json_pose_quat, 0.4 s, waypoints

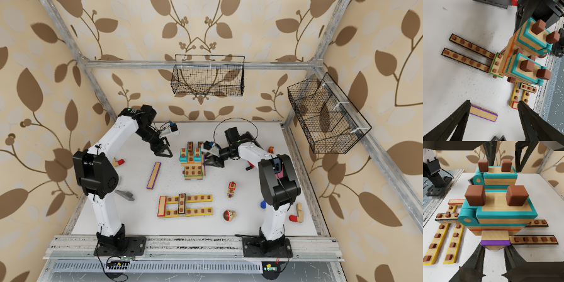R 347 -40 142, -2 87 -50, 100 3 0, 31. L 374 132 194, -4 -53 -85, -90 -36 26, 80. Camera -112 -76 867, 63 1 -78, 1 -100 0
{"right": {"position": [0.347, -0.040, 0.142], "rotation": [0.359, -0.605, -0.620, -0.348], "gripper": 0.031}, "left": {"position": [0.374, 0.132, 0.194], "rotation": [0.244, 0.814, -0.511, 0.131], "gripper": 0.080}}

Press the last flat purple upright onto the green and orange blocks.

{"right": {"position": [0.346, -0.039, 0.142], "rotation": [0.360, -0.603, -0.621, -0.347], "gripper": 0.006}, "left": {"position": [0.374, 0.192, 0.124], "rotation": [0.145, 0.947, -0.282, -0.050], "gripper": 0.057}}
